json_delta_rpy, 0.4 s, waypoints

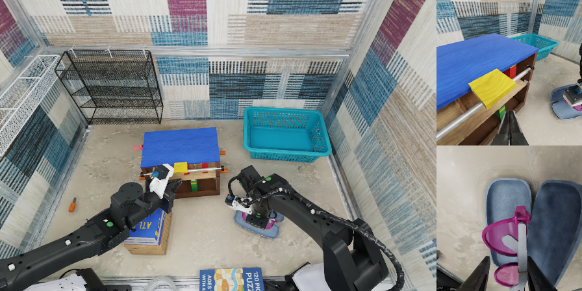R 212 -204 73, 9 -4 -100, 90 -42 10, 41. L 281 53 209, 73 -63 -26, -66 -76 0, 0. Camera -115 -61 876, 63 -1 -78, -2 -100 0

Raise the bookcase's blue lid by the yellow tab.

{"right": {"position": {"x": 4.2, "y": 2.5, "z": -8.3}, "rotation": {"roll": 0.4, "pitch": -0.8, "yaw": -0.5}, "grip": 0.00}, "left": {"position": {"x": 8.7, "y": 1.1, "z": 0.3}, "rotation": {"roll": 0.3, "pitch": 0.2, "yaw": -0.2}}}
